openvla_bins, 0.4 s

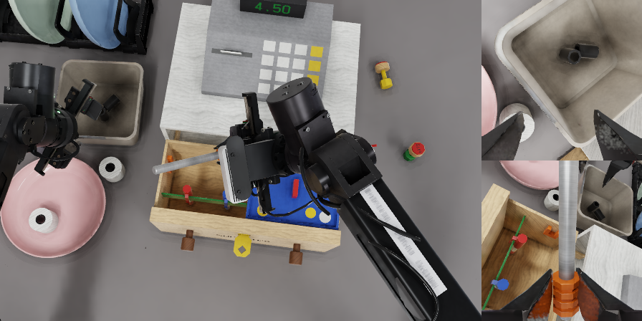R -26 -10 707, -67 1 74, -15 -98 -13, 20. L -277 -57 831, 11 -7 99, 54 -83 -12, 56. Camera 907, 2 -28 -96

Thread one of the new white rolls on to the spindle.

128 128 128 128 128 128 0 128 144 129 117 140 71 192
